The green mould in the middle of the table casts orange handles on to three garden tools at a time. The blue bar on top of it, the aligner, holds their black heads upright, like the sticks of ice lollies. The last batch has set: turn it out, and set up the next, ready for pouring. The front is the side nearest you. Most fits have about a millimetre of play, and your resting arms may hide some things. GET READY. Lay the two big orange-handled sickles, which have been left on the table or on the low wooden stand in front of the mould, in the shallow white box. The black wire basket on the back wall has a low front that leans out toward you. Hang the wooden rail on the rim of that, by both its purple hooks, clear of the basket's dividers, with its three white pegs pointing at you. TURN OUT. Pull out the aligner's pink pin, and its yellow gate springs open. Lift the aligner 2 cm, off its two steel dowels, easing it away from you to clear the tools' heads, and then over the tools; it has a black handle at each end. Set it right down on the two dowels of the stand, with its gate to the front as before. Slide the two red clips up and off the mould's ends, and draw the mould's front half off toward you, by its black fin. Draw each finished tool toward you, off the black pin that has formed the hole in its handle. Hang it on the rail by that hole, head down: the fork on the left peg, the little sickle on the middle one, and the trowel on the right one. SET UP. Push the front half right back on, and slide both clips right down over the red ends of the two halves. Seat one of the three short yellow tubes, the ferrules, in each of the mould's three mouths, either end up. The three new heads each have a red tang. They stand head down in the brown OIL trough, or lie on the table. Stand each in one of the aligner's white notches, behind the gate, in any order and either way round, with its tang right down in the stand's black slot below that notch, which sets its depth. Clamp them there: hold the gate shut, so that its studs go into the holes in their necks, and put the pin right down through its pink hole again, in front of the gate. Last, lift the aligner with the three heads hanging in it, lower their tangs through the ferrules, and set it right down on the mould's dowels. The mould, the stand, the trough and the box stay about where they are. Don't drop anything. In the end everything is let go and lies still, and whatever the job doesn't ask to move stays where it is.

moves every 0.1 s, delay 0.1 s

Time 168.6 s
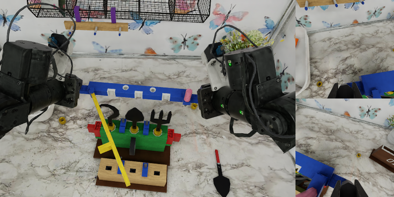C553 R546607338482569570595495530022 L467609346523560576596496474022

R496495496496500503490 L502487494500502501490
R496496496496500502490 L502488495
R496499495496500503490 L502491495
R496499495496500503490 L502490495
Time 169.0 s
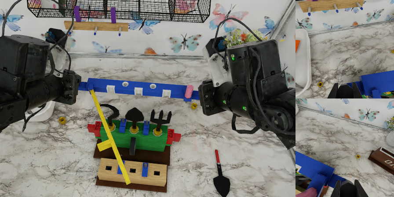C553 R546604338482568571595494530022 L467606346523560577597496474022

R496498495496500503490 L502490495
R496497496496500503490 L502488495
R496496496496500503490 L503488496
R497497496496500503490 L503489496
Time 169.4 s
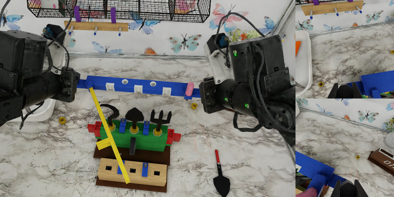C553 R546601338481568571595494530022 L467603346523559577597496474022

R497497496496500502490 L503490496500503501490
R497499496496500502490 L503492496
R497502496496500502490 L503495496499503501490
R497505496495500503490 L503497496499503502490
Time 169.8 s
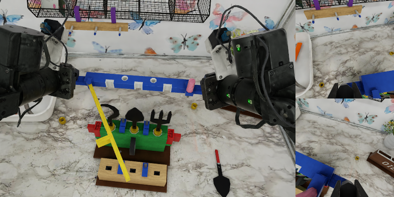C553 R546598338481567572595494530022 L467601346523559578597496474022

R497506496495500503490 L503498496499503502490
R497507496495500503490 L503498496499503502490
R497507496495500503490 L503499496499503502490
R497507496495500503490 L503499496499503502490
R497507496495500503490 L503499496499503502490
R497507496495500503490 L503499496499503502490
R497507496495500503490 L503498496499503502490
R497506496496500503490 L504498497499503502490
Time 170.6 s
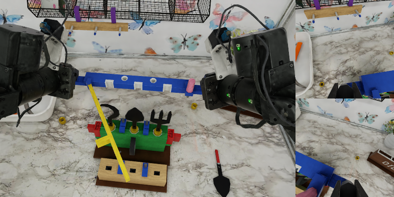C553 R545598338481568571595495531022 L466601346523560577597496475022

R498504497497500502490 L504497498
R498503498498501502490 L504497499
R498503499 L505497500
R498503499 L505497500501503501490
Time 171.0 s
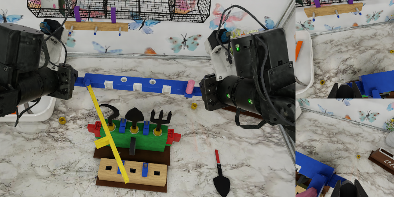C553 R545599338481569570595496531022 L466601345522561576597496475022

R499503499 L505497500501503500490
R499503499 L505497500502503500490
R498502499 L505497500502503500490
R498503499 L505497500
R498503499 L505497500502503500490
R498503499 L505497500502503500490
R499502499 L505497500
R499503499 L505497500
R499502499 L505497500
R499503499 L505498500
R499502499 L504498500
R498502499 L503498500501502500490
R498502499 L501500500500501500490
R499502499 L500500500
R499502499
R499502499
R498502499
R498502499
R499502499
R499502500
R499502500
R499502500
R499502500
R499502500
R499502500
R499502500
hold
R499502500
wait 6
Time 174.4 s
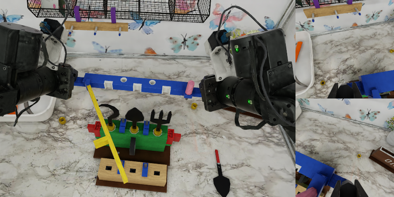C553 R545600337480570569595497530022 L466601345523561576596497473022

R500499500
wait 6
R500500488 L500500488
R499500476 L499500476
R499500463 L499500464501500500490
R500497458 L499498457
R500497457502500500490 L500497456
R500499458 L500500458
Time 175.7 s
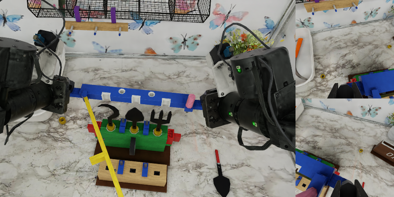C553 R545600327480569569595497530022 L465600335523560576596497473022

R500502459 L500502459500499500490
R500502460501500500490 L499504459
R500509462 L499510461
R500515464 L499517463500499500490
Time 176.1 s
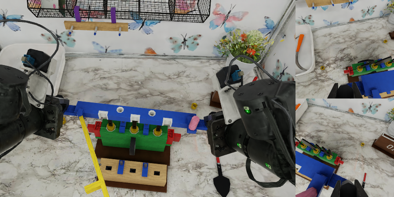C553 R544600313480568570595498530022 L465600322523559577596499472022

R500527477 L500530476
R500535488 L501539488
R500527499 L501531498
R501525504505500499490 L501529503503498499490
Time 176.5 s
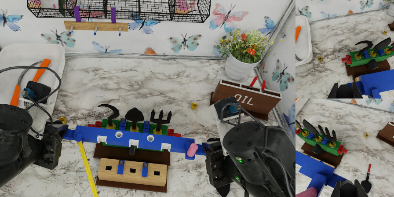C553 R544611304479570568595500530022 L465610312524561576596499471022

R500524506507500499490 L500529505504497499490
R500520507507500499490 L500525506504497499490
R500521508507500499490 L500525506504497499490
R500522509508500499490 L500527507505497499490
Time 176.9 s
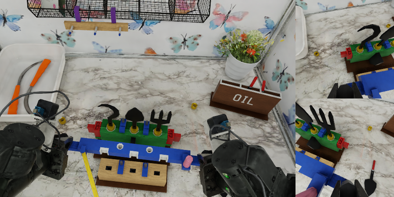C553 R545622303479571567596500530022 L465621312524562575596498471022

R500527509508500499490 L500532507505497499490
R500523510507500499490 L500529507505497498490
R499509510508500499490 L500514507505497498490
R499505510508500499490 L499510507505497499490
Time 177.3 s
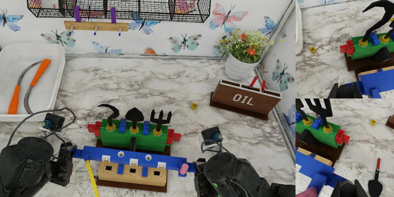C553 R545634302479572567596500529022 L466633311524562574596498471022

R500504510508500499490 L499508508505497499490
R500505510508500500490 L500510508505497499490
R500500510508500499490 L500505507505497499490
R500498510508500499490 L500503508505497498490
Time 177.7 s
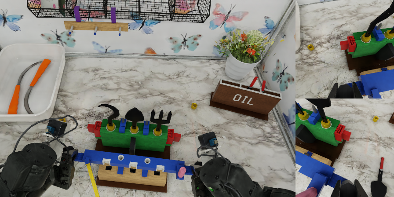C553 R544639303479572567596500530022 L465638311524562575596499471022

R500497510508500499490 L500502508505497498490
R501498510508500499490 L500504507505497499490
R501497509508500499490 L500503507504497499490
R501497509507500499490 L500503508504497499490
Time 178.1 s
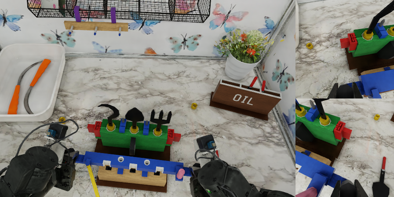C553 R544642303479571567595500530022 L465641312524562575596499471022

R501498510507500499490 L501503507504497499490
R501496510507500499490 L500502507504497498490
R500493509507500499490 L500499507504497498490
R500490509508500499490 L500496507504497498490
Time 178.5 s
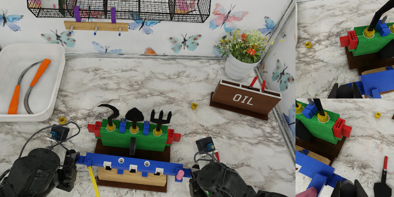C553 R544644303479571567596500530022 L465643312524562575596499471022

R500489509507500499490 L500495506504497498490
R500489509507500499490 L500495506504497498490
R500489509507500499490 L500496506504497498490
R500489509507500499490 L500495506504497498490
R500489509507500499490 L500495506504497498490
R500489509507500499490 L500495506504497499490
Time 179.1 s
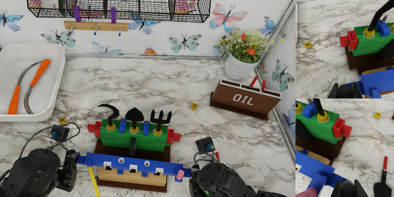C553 R544644303479571567596500530022 L465644312524562575596499471022

R500489508507499499490 L500495506504497499490
R501493506505500500490 L498497505503498499490
R502496505504500500490 L497499504
R503500504502500499490 L497500503502499499490
R505501503 L497500502502500500490
R504500504 L497500503
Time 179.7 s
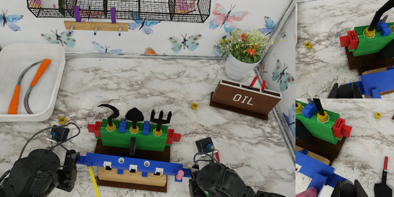C553 R544645303479571567596500530022 L465644312524561575596499471022

R504500505503499498490 L497500504503499499490
R504500506504499498490 L497501505504499499490
R504499506504499497490 L497501505504499499490
R504498507505499497490 L497500506504499498490
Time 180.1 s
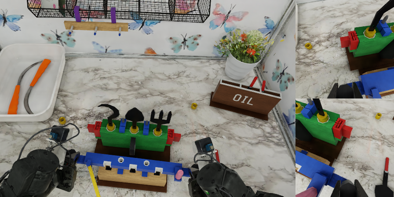C553 R544646304478570568595500530022 L465644312524560576595500470022

R504497507505499497490 L497499506505498498490
R504498507505500497490 L497499506504498499490
R504497505504500497490 L497499505503498499490
R505497505503500498490 L497498505503498499490
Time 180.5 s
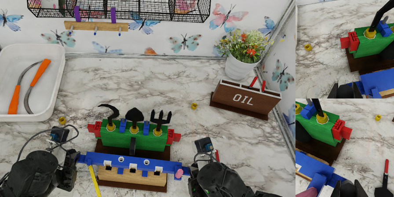C553 R544646305478569569595499530022 L465645313525559577595500470022

R505496505503501498490 L497498504502498499490
R505497504503500498490 L497498504502498499490
R504497503503500498490 L497499503502498499490
R504497503503500498490 L497499503502498499490
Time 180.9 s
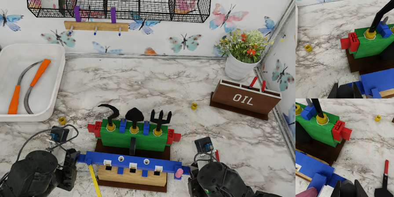C553 R544646305478569569595499530022 L465645313525558577595500470022

R504497503503500497490 L497499503502498499490
R505497503503500497490 L497499503502498499490
R505497504503501498490 L497499503502498499490
R505497503503501498490 L497499503
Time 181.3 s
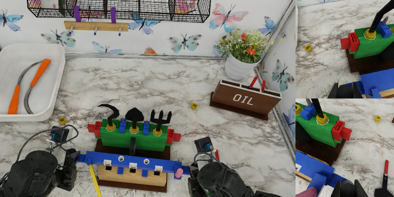C553 R544646305478568570595499531022 L465645313525558578595500470022

R505497503502501498490 L497498503
R505497503 L497498502
R505497503 L497498502
R505497503 L497498502
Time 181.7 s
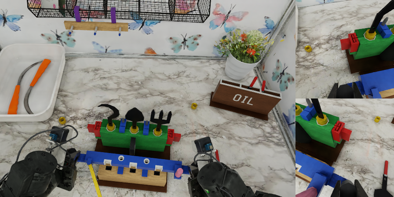C553 R544646305479568570595499531022 L465645314525557578595500469022

R505498502 L497499502
R505498502 L497499502
R505498502 L497499502
R505498502 L497498502
R505498502 L497499502
R505498502 L497499502
R505498502 L497499502
R505498502 L497499502
R505498502 L497499502
R505498502 L497499501
R504498501 L498499501
R503499501 L498500501
R503499500 L497500501
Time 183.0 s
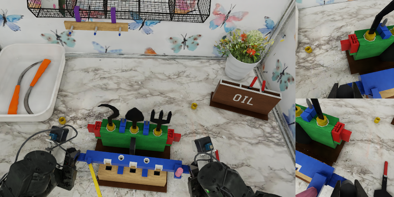C553 R544646305478568570595498531022 L465644314525556578595500469022

R503499500 L497500501
R503502500 L499503500
R502504501500500500490 L500505500499500500490
R502507501 L500508500
R503509501 L500510500
R503508500 L500510500
R503508500 L500510500
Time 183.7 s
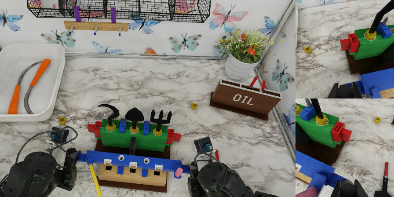C553 R544647306478567571595498531022 L465646314526556579595500469022

R503509500 L500511500
R502509500 L500510500
R502509500 L499511500
R502510500 L499512499
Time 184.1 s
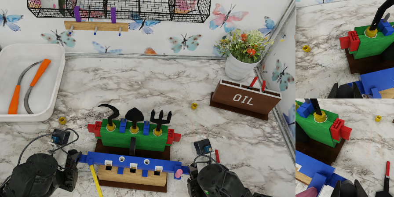C553 R544649306478567571595498531022 L465647314526556579595500468022

R502510500 L499512499
R502512500 L499514499
R503513500 L500516499
R500500500500500500490 L500500500500500500490
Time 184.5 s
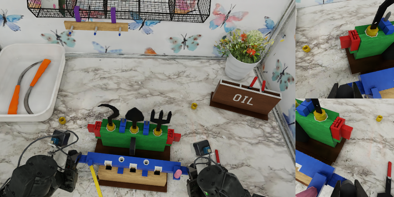C553 R544650306477567571595498532022 L465649314526555579595501468022

R500500500 L500500500
R500497501 L500496501
R500498501 L500497501
R501498501 L500497501
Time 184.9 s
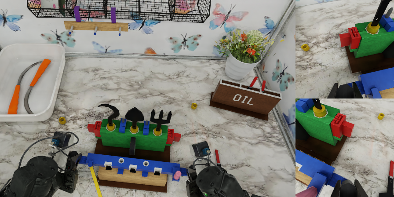C553 R544652306477567570595499532022 L465650314526555579595501468022

R501498501 L500500501
R501498501 L501503501
R501501501 L500503501
R501504501 L500503501
R501504501 L500502501500499500521
R501503501 L500502501500499500521
R501502501 L500502501500499500519
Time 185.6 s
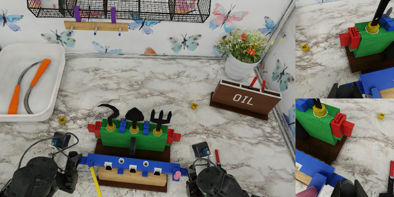C553 R544652306477567570595498532022 L467649314529554579594499466032

L491509500498496504500
L489511500497495506500
L489512500497495506500
L489512500497495506500
R500500501500501501521 L489512500497495506500
R500500501500501500521 L489512500497495506500
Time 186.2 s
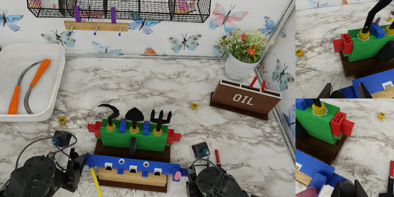C553 R544653306477567570595498532022 L468647314533551579593496464042

R500500501500501500518 L489512500497495506500
R504504499 L489512499497495506500
R506505498498501497500 L489511499497495506500
R507506497498501496500 L490511499497496505500
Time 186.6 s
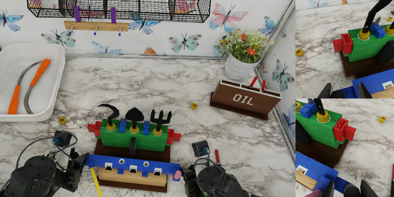C553 R542651307474565572595501533041 L468648314533551579593496464042

R507507497497501496500 L488501494497496505500
R507507497497501495500 L487492489497496505500
R508498493497501495500 L485483485497496505500
R510488489498501495500 L484477484497495505500
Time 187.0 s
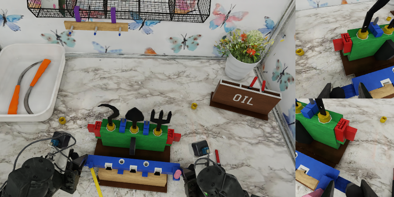C553 R542651306474565572594502533041 L468645313533551579593497463042

R512478485498502495500 L483479483496495506500
R514472483498502495500 L479485482494493507500
R517474482497503493500 L479498491493498509500
R520478482496504491500 L481506500494502510500
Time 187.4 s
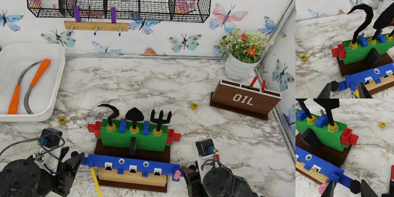C553 R541641304469562572594506535041 L468633308537548580592495461042

R521490490496500490500 L484510509495510510500
R520499499497495489500 L492509512496519510500
R518505509498488490500 L499505513497526508500
R510504512499479491500 L507500513499531506500
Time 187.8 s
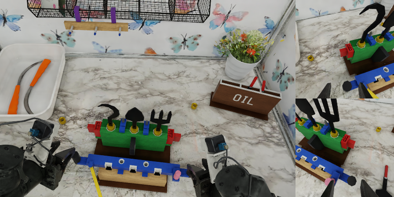C553 R544634303469562572594506535041 L462633313538552577590498457042

R501504513500471493500 L512498512500533504500
R492503512501466495500 L513498511501534503500
R487505511501462496500 L512499511501534502500
R484506510502461497500 L510501510501533501500
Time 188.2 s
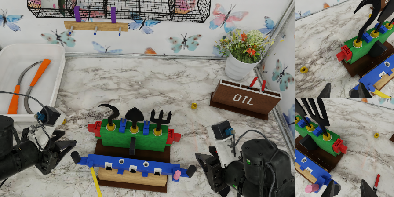C553 R549634311461563567588502548041 L463635319554557562575500434042

R484503511503461499500 L509502510502533501500
R484499511505462501500 L508506508501532501500
R485500512505463502500 L506511506498531501500
R487503511505464503500 L504514505497530501500
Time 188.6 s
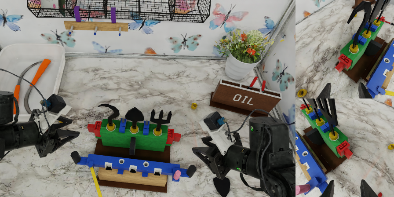C553 R547638317444564552570502572041 L465635327570555545553503415042

R488506510505465503500 L503517504496530501500
R490508510504466503500 L502519502495530501500
R491510508503468503500 L502521498494528501500
R492512503501472503500 L501520494493525501500
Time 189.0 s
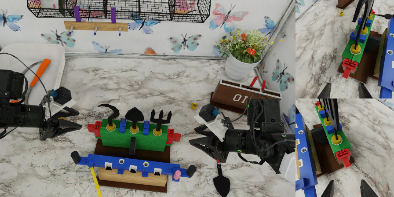C553 R545641326430561536546500589041 L466639335579556526527506404042

R493512497499476503500 L500517489492521500500
R494511492498480503500 L499514487491517500500
R495509491496483503500 L498512486490513500500
R496508490495486503500 L498511485489511500500
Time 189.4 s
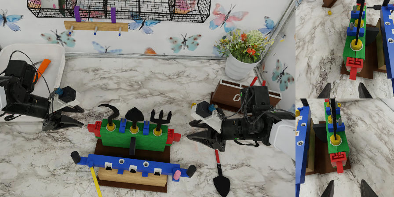C553 R544644331423559525526494596041 L466643339581557511506510401042

R497508489493488503500 L498510485488509499500
R498508489492489503500 L498510486488508499500
R498508489492490503500 L498510486487507499500
R498507488491491503500 L497508486487506500500
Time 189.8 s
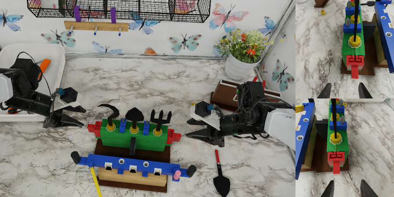C553 R544646333421559518516491598041 L467645340581558503496511401042

R497506485491494503500 L497506484487504499500
R497503483490496503500 L497504482487502499500
R498502483490497503500 L497503482487500499500
R498502483489498503500 L498503483487500499500
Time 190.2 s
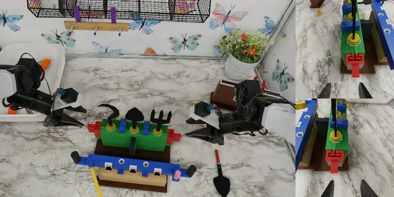C553 R544647334420559515511490599041 L466646340581558499491511401042

R498502483489498503500 L498503484487499499500
R498502484489498503500 L497503484486499499500
R498502484489498503500 L497503484486499499500
R498502485489498503500 L497503484486499499500
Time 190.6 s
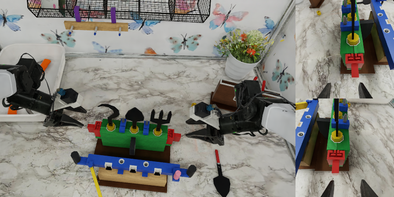C553 R543647334420559515511490599041 L466646340581558499491511401042

R498502485489499503500 L498503485487499499500
R498502485489499503500 L498503485487499499500
R498502485489499503500 L498503485487499499500
R498502485489499503500 L498503485487499499500
R498502485489499503500 L498503485487499499500
R498502485489499503500 L497503485487499499500
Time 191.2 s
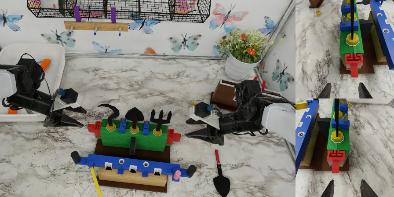C553 R543647334420558514510490599041 L466646340581558499490511401042

R498502485489499503500 L498503486487499500500
R499502486490499502500 L498502488489499500500
R499502487491499502500 L499500489491499500500
R499502489493499501500 L499500490492499500500
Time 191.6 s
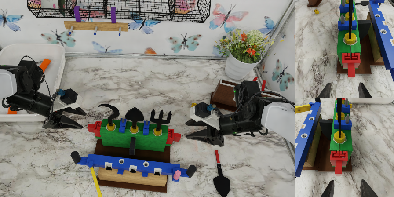C553 R543647332419558512510494599041 L466647339581558497491507401042

R500501491494499501500 L499500490492499500500
R500501492495500500500 L499500490492499500500
R500501492495500500500 L499500490492499500500
R500501492495500500500 L499500490492499500500
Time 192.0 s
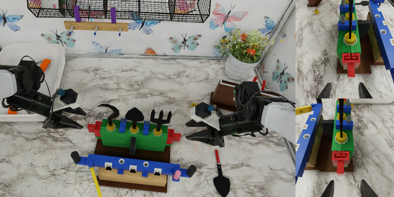C553 R543647332419557511510495599041 L466647339581558496491507401042

R500501492495500500500 L499500491493499500500
R500501492495500500500 L499500493494500500500
R500501492495500500500 L499500495496500500500
R500501492495500500500 L499501496497500500500
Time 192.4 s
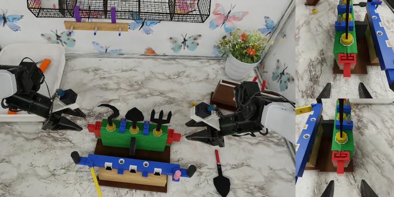C553 R543647332419557510510496599041 L466647337581558494491502400042

R500501493496500500500 L500503498
R500501495 L500504498
R500501497 L500504498
R500500498 L500504498
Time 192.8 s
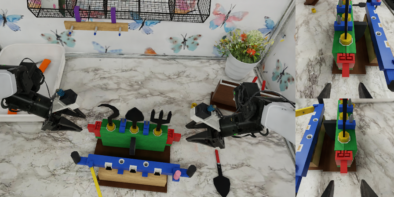C553 R543647330419558509510499600041 L466647336581558494491502400042

R500500498 L500504498
L500504498
L500504498
L500503498
L500502499
hold
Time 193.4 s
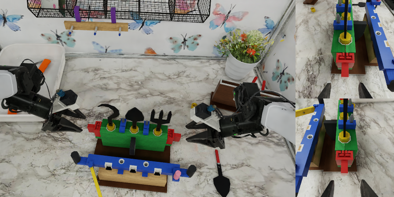C553 R543647330419558508510499600041 L466647336581558493491500400042

hold
R499501499
R499502498
R499503498500499500500
R499503498
R499502498
R499502499
R499502499
R499502499
R499502499
R499502499
R499502499
R499502499
R500502499
R500502499
R500502499
R500502499
R500502499
R500502499
R500502499
R500502499
R500502499
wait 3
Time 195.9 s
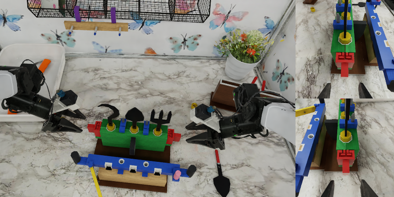C553 R543648329419558508509500600041 L466648336581558493491500400042

hold
R493505501 L506504500
R488509502 L510508499
R485511502 L513509499
R489507504 L512506500
R491505506 L512503502
